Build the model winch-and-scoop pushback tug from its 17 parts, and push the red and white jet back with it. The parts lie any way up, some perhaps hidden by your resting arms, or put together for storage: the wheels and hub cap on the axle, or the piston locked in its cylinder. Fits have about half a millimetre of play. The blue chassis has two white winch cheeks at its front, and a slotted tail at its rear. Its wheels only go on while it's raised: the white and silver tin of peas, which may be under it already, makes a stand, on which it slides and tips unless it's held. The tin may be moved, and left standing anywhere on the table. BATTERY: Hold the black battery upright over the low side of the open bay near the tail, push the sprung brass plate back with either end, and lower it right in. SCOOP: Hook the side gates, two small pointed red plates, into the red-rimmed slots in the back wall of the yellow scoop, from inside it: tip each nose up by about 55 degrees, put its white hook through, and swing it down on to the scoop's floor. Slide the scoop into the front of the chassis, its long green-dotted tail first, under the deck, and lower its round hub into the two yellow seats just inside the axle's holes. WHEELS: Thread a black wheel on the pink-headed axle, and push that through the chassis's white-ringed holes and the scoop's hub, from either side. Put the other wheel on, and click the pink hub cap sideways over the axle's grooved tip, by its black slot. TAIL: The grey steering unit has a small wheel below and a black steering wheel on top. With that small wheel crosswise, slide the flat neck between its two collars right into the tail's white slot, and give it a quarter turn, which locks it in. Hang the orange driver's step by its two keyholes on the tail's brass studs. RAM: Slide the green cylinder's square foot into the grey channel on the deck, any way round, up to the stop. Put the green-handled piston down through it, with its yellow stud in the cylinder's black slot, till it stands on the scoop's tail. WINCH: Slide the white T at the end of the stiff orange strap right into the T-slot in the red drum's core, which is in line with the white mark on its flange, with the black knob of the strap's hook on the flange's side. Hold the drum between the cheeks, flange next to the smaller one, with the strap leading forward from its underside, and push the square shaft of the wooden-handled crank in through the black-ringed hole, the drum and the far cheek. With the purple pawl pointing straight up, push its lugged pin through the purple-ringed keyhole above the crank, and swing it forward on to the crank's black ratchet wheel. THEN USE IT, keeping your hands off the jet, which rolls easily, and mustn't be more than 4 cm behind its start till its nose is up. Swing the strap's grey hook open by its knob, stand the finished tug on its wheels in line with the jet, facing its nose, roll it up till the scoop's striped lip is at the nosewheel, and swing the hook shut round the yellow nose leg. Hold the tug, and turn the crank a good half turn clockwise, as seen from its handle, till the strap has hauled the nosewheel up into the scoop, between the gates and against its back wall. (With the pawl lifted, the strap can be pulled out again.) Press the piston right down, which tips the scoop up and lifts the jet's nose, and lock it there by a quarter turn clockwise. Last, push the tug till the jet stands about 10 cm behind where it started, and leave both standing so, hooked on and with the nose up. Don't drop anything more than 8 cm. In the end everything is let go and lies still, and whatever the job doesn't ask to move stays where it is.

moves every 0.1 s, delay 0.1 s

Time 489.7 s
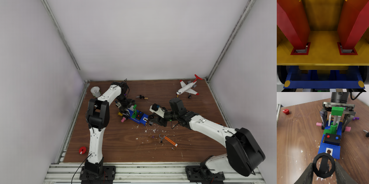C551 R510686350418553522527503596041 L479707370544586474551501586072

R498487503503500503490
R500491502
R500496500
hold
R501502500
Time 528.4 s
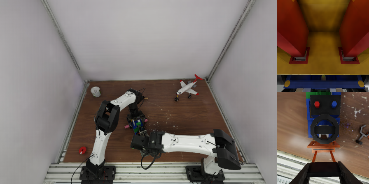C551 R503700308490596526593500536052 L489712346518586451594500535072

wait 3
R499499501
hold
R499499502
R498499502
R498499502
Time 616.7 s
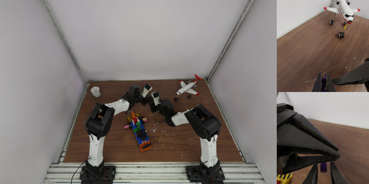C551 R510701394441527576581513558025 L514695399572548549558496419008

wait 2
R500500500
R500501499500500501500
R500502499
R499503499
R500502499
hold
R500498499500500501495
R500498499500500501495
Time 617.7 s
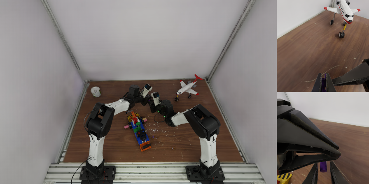C551 R509702394441528576581513557024 L514695399572548549558496419008

R500498499501500501492
R500498499501499500492
R500499499501499500492
R500500498500499500494
R500500499500500500495
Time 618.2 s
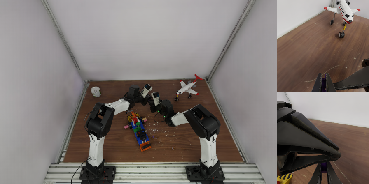C551 R509701394441527576581514558011 L514695399572548549558496419008

R501500499500500500495
R501500499500500500495
R501500499500500500495
R501500499500500500506
hold
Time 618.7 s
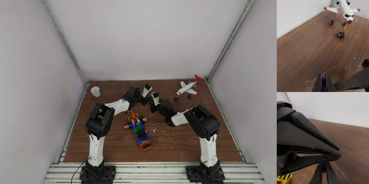C551 R509701394441527576581514558011 L514695399572548549558496419008

hold
hold
L499500501500500500514
L499499501500500500511
L499499501500500500506
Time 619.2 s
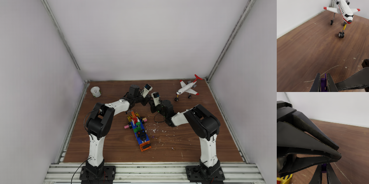C551 R509702394441527576581514557011 L514695399572548549558496419020

hold
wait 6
L494495496
L488491492
L482477487
L477462483
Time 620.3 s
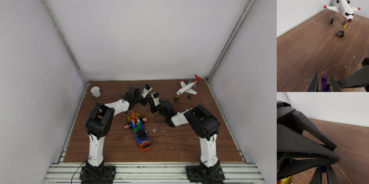C551 R510702393441528576581514557011 L513696398572549549558495419019

R508496493505500495500 L480442483502499499513
R517495486509500491500 L485430483503498499513
R531491473515500483500 L485443468501494500508
R540484468522500477500 L483460455499490501500
R547480465527500473500 L477480440497484502500
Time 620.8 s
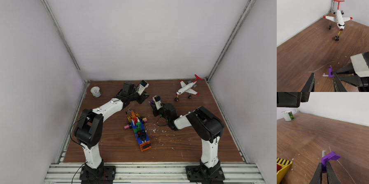C551 R515704386443530576580503559011 L506678390571548552561496421032

R550478466530500471500 L477495430496481503500
R550479466530500470500 L474500429496478503500
R549480466530500469500 L471499433498475503500
R541480473527499473500 L468498437498473502500
R533482479524499477500 L465499438498472502500
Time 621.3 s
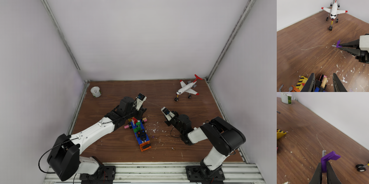C551 R538699368452524584571454553011 L500675356558553561574496433032

R518485489517499485500 L464506442498472503500
R507489495511499491500 L462513445497471504500
R501492500507499495500 L465532462498474504500
R500495501504499497500 L467547477499477504500
R500497500503500499500 L471552495500481503500
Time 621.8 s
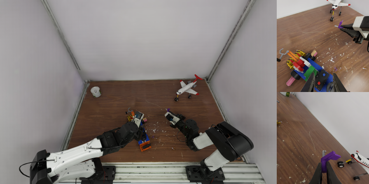C551 R542695366454518587564439546011 L495679333545557569585497447032

L481544504502486500500
L493518508504491496500
R500503500 L499501508505494494500
R500505499 L501489507505495494500
R500505499 L499490506505496495500
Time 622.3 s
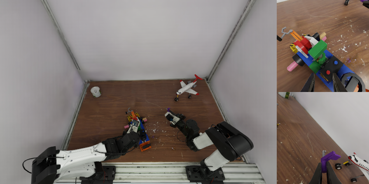C551 R542694366454515587564438544011 L489695332534560572590500457032

R500504499 L497493505504496497500
R500502500 L497494504503496497500
R500502500 L497496503503497498500
L497498501
L498499500
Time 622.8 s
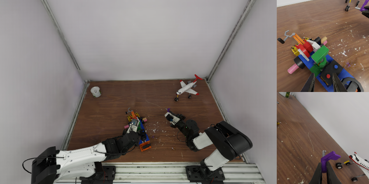C551 R542694366454515587564438545011 L489693333534557575591499460032

hold
hold
hold
hold
L503506507
L505510513
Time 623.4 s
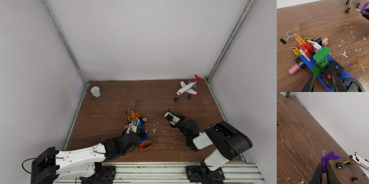C551 R542695366454516587564438545011 L489693333534556576592499460032

L506512514
L506513514
L507509512
L507508511
L507508509
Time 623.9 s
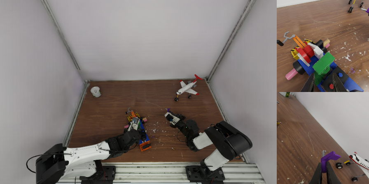C551 R542695366454516587564438545011 L490696338532556576592499462032

L506508507
L506508507
L505508508
L505508507
L504506505
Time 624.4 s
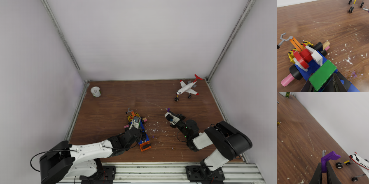C551 R542695366454516587564438545011 L491698340533556576592499461032

L503504503
L503503502
L502504502
L502504502
L501505501498502502500
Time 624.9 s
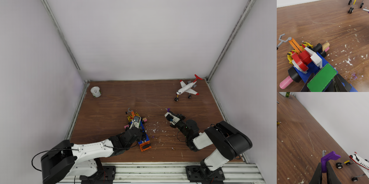C551 R542695366454516587564438545011 L492699341533555576592498461032

L501504501
L501503500
L501503499
L501503499
L500503499
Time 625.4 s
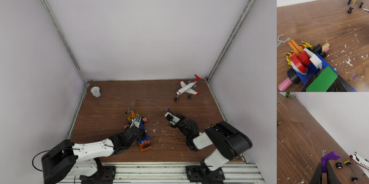C551 R542695366454516587564438545011 L492699342534555576592498460032

L499503498
L498503498
L498502499
L499502499
L499502499
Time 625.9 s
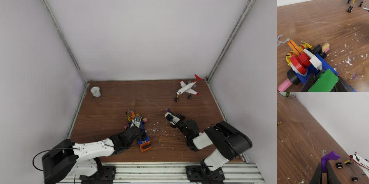C551 R542695366454516587564438545011 L492699342534556575591499460032

L499502499
L499502499
L499501499
L499502499
L499502499
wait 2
L499502499500499501468
L499501499500499501468
L499500500500499500479
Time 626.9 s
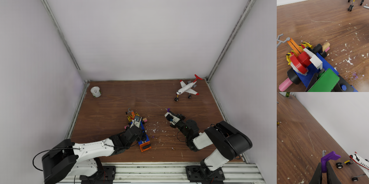C551 R542695366454516587564438545011 L492699342534557575591499460022

L498500501500499500479
L499500501500499500479
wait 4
L499496501
L499492500
L502487502500502500490
L504481504500504499490
L511480510501511499490
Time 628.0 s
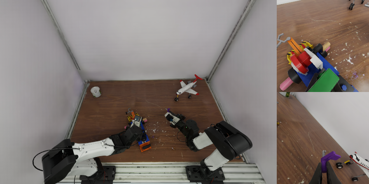C551 R542695366454516587564438545011 L492699341533559574591500459022

L517480516502516498490
L526480522503522496490
L535480523504528495490
L543480522504533493490
L550480517503537492490
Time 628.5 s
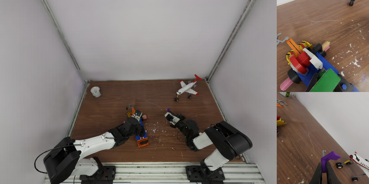C551 R542695366454516587564438545011 L491699352537563568586504449022

L553481513503540491490
L555481510503541490490
L553481509503541490490
L551481509503541491490
L548481508503540491490
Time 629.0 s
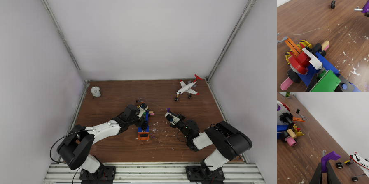C551 R542695366454516587564438545011 L501699361556564552567502426022

L545480508503539492490
L543480507503539492490
L541481507503538492490
L539481506503538491490
L537481505503537491490
